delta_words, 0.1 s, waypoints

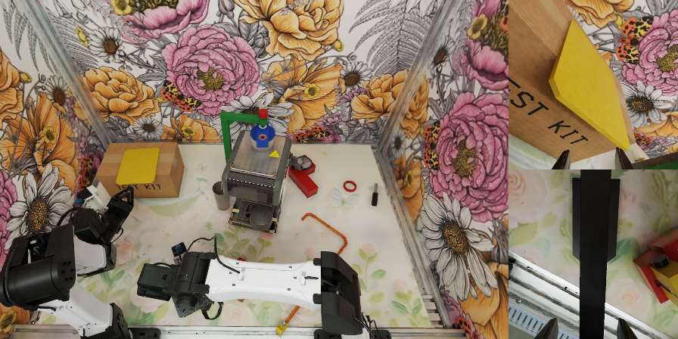R -140 729 209, -12 97 22, 88 1 47, 44. L -403 741 516, 15 12 98, 57 -82 1, 35. Camera 883, 0 77 64, 100 1 0

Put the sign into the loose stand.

R up 1 tipaway 0 L right 2 down 3 away 4 tipnear 4 ccw 2 tipright 22 open 1
